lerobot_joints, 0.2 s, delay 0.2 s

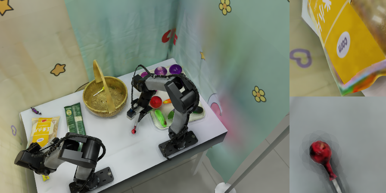R joints 15 89 51 -55 -31 -104, 200 -86 70, -19 48 -86, 88 46 7, 35. L joints 58 72 20 8 38 111, 238 418 81, 82 16 -55, -50 -26 -83, 60. Camera -417 143 1164, 54 -24 -81, -42 -91 -1
{"right_j1.pos": 15.4, "right_j2.pos": 89.0, "right_j3.pos": 50.6, "right_j4.pos": -55.4, "right_j5.pos": -30.8, "right_j6.pos": -104.5, "right_grip.pos": 37, "left_j1.pos": 58.3, "left_j2.pos": 72.1, "left_j3.pos": 20.3, "left_j4.pos": 7.7, "left_j5.pos": 38.0, "left_j6.pos": 111.5, "left_grip.pos": 65}

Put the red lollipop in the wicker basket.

{"right_j1.pos": 15.5, "right_j2.pos": 88.8, "right_j3.pos": 50.7, "right_j4.pos": -60.0, "right_j5.pos": -32.6, "right_j6.pos": -105.4, "right_grip.pos": 37, "left_j1.pos": 58.3, "left_j2.pos": 72.1, "left_j3.pos": 20.3, "left_j4.pos": 7.7, "left_j5.pos": 38.0, "left_j6.pos": 111.5, "left_grip.pos": 65}
